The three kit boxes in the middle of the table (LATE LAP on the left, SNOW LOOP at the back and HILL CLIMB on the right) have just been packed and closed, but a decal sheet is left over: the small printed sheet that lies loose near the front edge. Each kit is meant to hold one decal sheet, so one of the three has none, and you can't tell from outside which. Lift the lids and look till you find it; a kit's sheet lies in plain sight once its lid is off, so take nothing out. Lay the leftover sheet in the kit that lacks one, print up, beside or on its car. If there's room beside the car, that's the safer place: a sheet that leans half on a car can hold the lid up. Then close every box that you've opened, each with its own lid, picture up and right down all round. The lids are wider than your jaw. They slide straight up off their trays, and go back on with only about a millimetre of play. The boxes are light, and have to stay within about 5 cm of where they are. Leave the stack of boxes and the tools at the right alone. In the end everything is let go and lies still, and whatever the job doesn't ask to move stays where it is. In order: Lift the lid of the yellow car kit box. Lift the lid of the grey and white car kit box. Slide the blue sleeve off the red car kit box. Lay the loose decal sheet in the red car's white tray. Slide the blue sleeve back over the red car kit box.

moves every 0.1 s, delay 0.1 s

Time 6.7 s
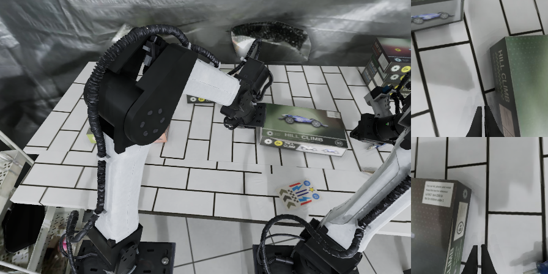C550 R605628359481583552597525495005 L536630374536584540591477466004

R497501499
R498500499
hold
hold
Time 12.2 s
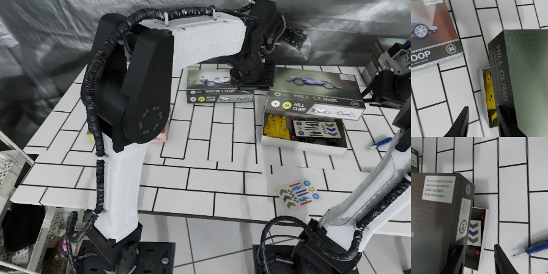C550 R604602366478583551595529494034 L538602380535586538592478467033

R463493501497494512500 L535478490501512488500
R464490497503493511500 L536471485505511487500
R466487493509492510500 L537464481510509486500
R467495486512493511500 L538469474513509487500
R469496481516494511500 L539469468516510487500
R471495483519493510500 L541465470519509486500
R472494487520493510500 L541465473519509485500
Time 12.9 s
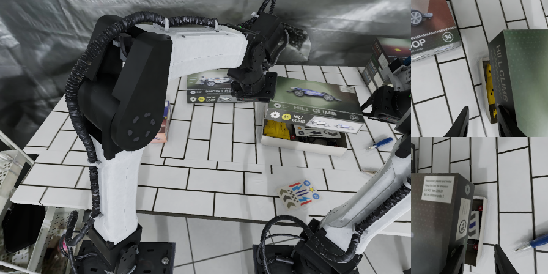C550 R604608358477581554594532492034 L537607374532586541592482465033

R473492493520492509500 L541465477518509484500
R473490495519492509500 L541465480517509484500
R472489502514491508500 L540469487512510484500
R471489507510492509500 L539471492509510484500
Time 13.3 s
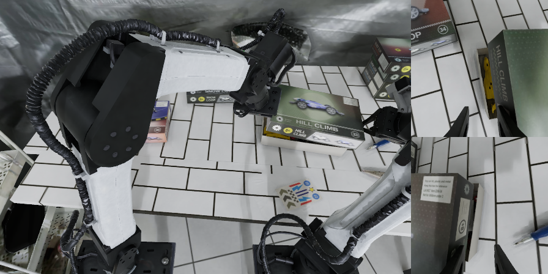C550 R605614352476575562594534494034 L538609368531582549592488462033

R469490510507492509500 L538474495506511485500
R467494509505492510500 L537477494505511486500
R466497507503492512500 L536481493504511487500
R465500507502493512500 L535484493503511488500
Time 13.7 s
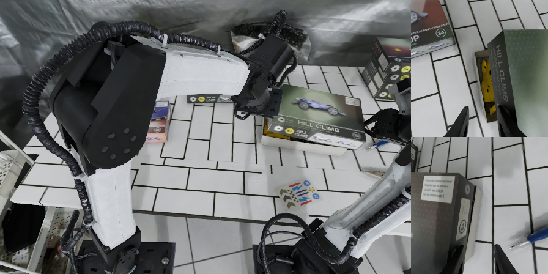C550 R606614353478574564594532495034 L540609368533580551591487462033

R465502506501493513500 L535487493502512488500
R465502506501493513500 L535488493502512489500
R465503506500493513500 L535489494502512489500
R464503506501493513500 L535490494502512488500
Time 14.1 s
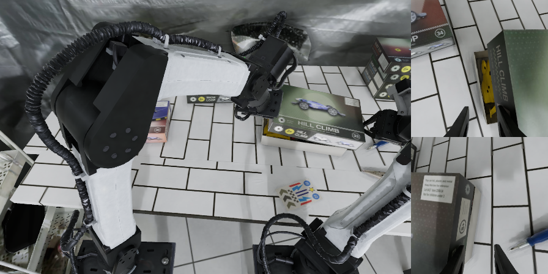C550 R606615353478573564595532496034 L540610369533579551591487461033

R464501505501493513500 L534488494502512488500
R464500505500493513500 L534486493502512488500
R464498504500493513500 L535484493502512488500
R464498504500493513500 L535484493502512488500
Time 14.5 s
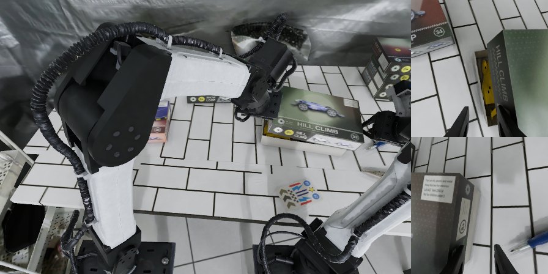C550 R606616354478573564595532496034 L540611369533580551591487461033

R464497504500493513500 L535484493502512488500
R464497504500493513500 L535484493502512488500
R464497504501493513500 L535484493502512488500
R464497504500493513500 L535483493502512488500
R464500507501493512500 L535489495502510486500
R464504510501493511500 L535494496501509484500
R464507509501493511500 L535497496501509485500
R464510506500493512500 L535497494501510485500
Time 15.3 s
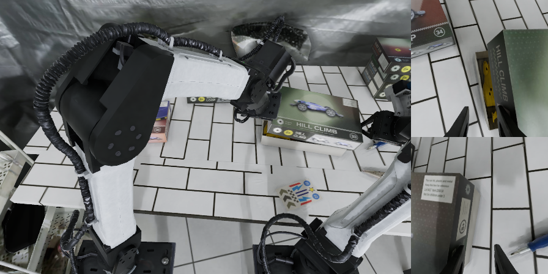C550 R606617355478573565595531497034 L539613370533579552592487462033

R465509506500493512500 L536493494502512486500
R464507507500494512500 L536490495503513487500
R463505509500493512500 L534488497503513487500
R462504509500494512500 L533487498502513487500
